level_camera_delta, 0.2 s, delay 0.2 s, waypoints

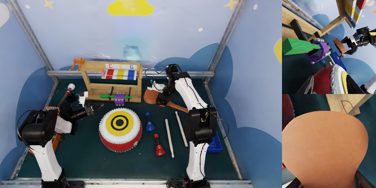R 119 730 576, -33 91 24, 36 -11 93, 81. L -222 750 535, 87 0 49, 28 -82 -50, 55. Camera 893, 1 77 64, 100 -1 0

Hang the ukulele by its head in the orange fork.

R458453468489524537459 L526476472541509520506
